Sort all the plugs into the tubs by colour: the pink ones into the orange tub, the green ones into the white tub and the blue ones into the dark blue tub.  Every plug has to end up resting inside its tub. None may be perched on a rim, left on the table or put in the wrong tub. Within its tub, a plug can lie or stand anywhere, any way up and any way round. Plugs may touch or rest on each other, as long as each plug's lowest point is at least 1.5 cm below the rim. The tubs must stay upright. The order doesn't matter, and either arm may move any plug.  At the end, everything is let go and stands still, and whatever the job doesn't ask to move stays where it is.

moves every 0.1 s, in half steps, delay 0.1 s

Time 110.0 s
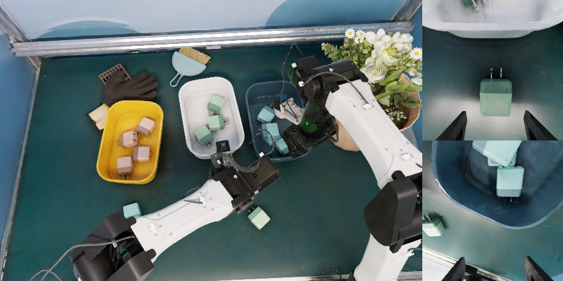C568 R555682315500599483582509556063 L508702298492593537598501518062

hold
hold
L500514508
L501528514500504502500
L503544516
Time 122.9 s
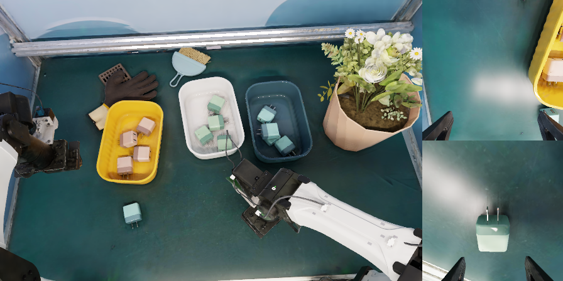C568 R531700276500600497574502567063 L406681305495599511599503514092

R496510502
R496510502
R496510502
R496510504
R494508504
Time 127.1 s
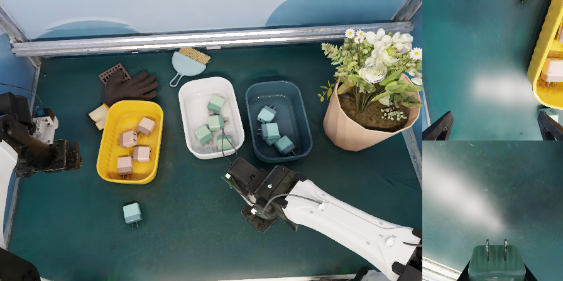C568 R530697277503600498574499567041 L406681305496599512599503514092

R494474502502500506490
R494474504502500506490
R494474504502500506490
R494474504502500506490
R494474504502500506490
R492474504502500506490
R494476502502500506490
R496486500
R500492498
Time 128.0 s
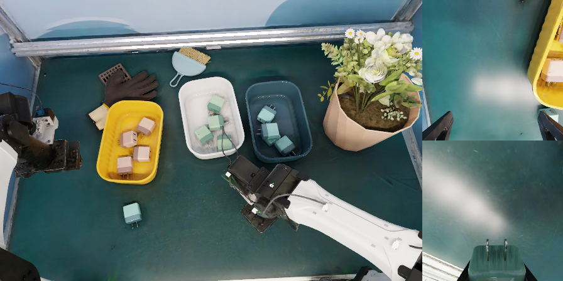C568 R529695277501600499574500567041 L406681305496599512599503514092

R500494500
R500494500
R498494500
R498494500
R498494500
R498494502
R498494502
R498494502
R498494500
R500496500
R500496502
R493484512502498504490
R489472521504496506490
R474450549508490510490
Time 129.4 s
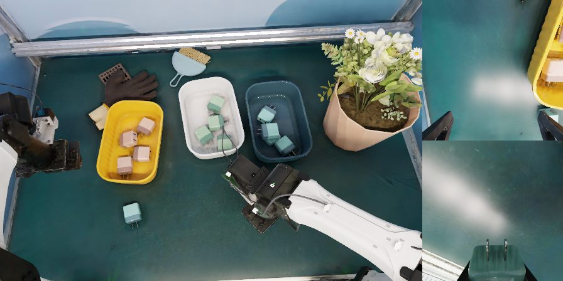C568 R529694278500600498574501567041 L406681305496599512599503514092

R465436570507484514490
R460452582507480514490
R462480580506478510490
R469506567504478506490
R467514566504476508490
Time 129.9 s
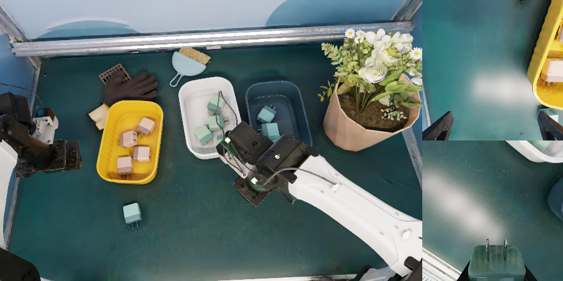C568 R521682292489599506569503573041 L406681305496599512599503514092

R458512576507476512490
R454510582509478514490
R450510586513478517490
R450512586513478517490
R450512584513478517490
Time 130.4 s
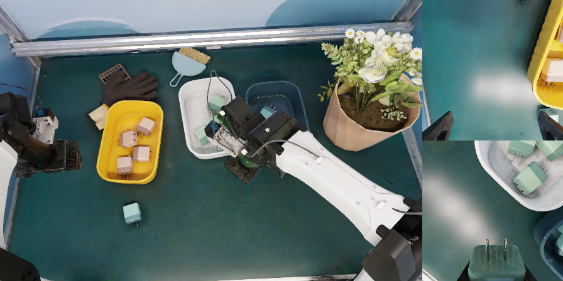C568 R515682305482598508559504580041 L406681305496599512599503514092

R448512588513478517490
R448512590515478517490
R450512586515480517490
R450512588515480517490
R448512590515480517490
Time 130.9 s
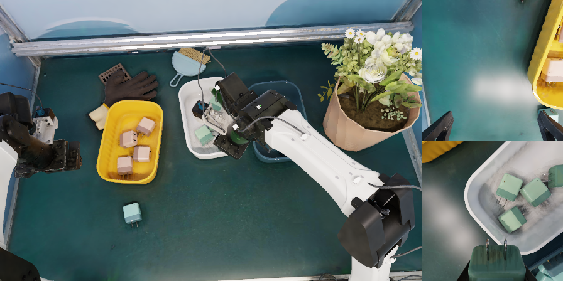C568 R506682321472595514550502587041 L406681305496599512599503514092

R448512588515480517490
R450514588515480517490
R450516588515480517490
R452516586515480517490
R452524584515480515490
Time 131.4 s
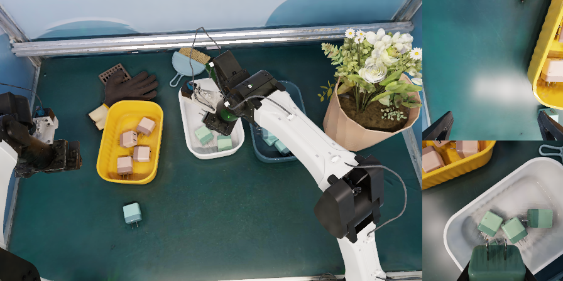C568 R497682337462590519541498591041 L406681305496599512599503514092

R452532582515480515490
R461532566513484513490
R469558553510486508490
R476576547508488508490
R476570545510490508490
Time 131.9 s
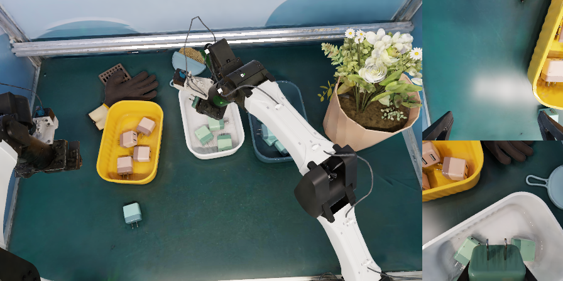C568 R491686349454586522533493594041 L406681305496599512599503514092

R480580539508492508490
R484590531508494508490
R487588523506496506490
R489594519504498506490
R489584521506498506490
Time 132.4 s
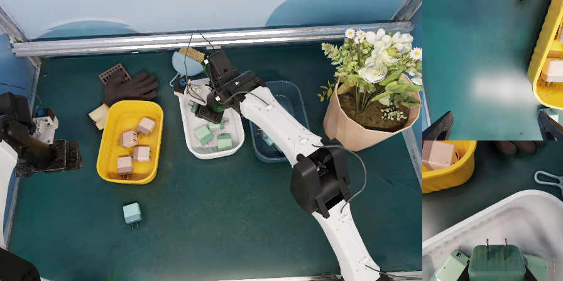C568 R489699352453585522530492595041 L406681305496599512599503514092

R489572519506498506490
R491564516504498506490
R493550514504498504514
R493540512504498504513
R496522510502498504510
